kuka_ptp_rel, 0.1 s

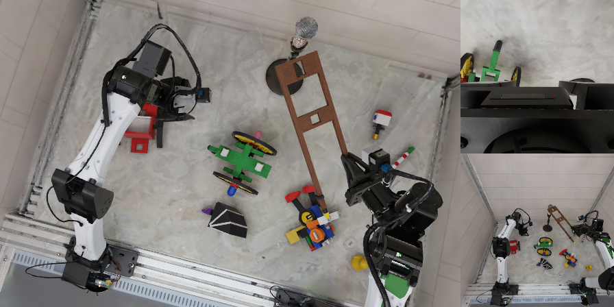R joints -8 79 74 -30 -43 -18, 394 -243 310, 68 59 -43, -61 78 12, 10. L joints -8 127 123 -73 31 65, 455 147 169, 9 -54 -84, 98 20 -2, 54. Camera 236 -15 1139, 13 3 -99, 24 -97 0

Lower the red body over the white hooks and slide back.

R: PTP_REL {A1 -0.22, A2 0.90, A3 3.86, A4 -7.19, A5 0.69, A6 -6.27}
R: GRIP(0.0)
L: GRIP(53.9)
